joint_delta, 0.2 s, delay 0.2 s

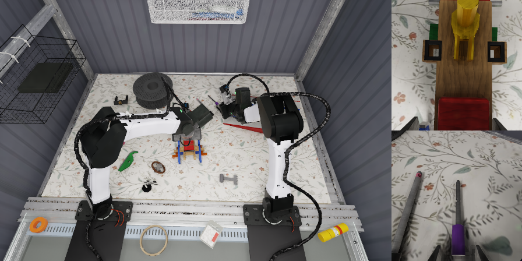R joints 12 124 64 24 -21 -14, 508 -139 17, 67 50 -55, 60 -80 0, 33. L joints -52 112 80 -42 -24 -54, 313 15 58, 48 6 -87, 10 -99 -1, 69. Camera -189 -47 818, 56 3 -83, 3 -100 -1

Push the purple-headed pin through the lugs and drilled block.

R500504501505500501501 L500501497519507503501
